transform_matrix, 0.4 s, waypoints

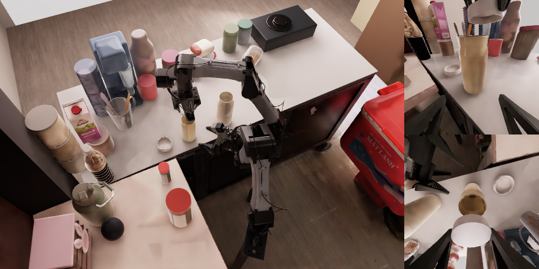R 384 -138 176, -2 -1 -100, 88 47 -2, 61. L 296 -102 50, 99 -12 -10, -12 -99 -2, 91. Camera 125 590 1209, 14 -51 -85, -96 -26 0
right matrix: -0.474 0.880 -0.017 0.384 0.880 0.474 -0.006 -0.138 0.003 -0.018 -1.000 0.176; gripper: 0.061
left matrix: 0.096 -0.120 0.988 0.296 -0.036 -0.993 -0.117 -0.102 0.995 -0.024 -0.100 0.050; gripper: 0.091

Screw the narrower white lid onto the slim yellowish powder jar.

right matrix: -0.483 0.875 0.040 0.378 0.875 0.484 -0.008 -0.131 -0.026 0.031 -0.999 0.172; gripper: 0.057
left matrix: 0.097 -0.120 0.988 0.300 -0.036 -0.993 -0.117 -0.103 0.995 -0.025 -0.100 0.051; gripper: 0.092
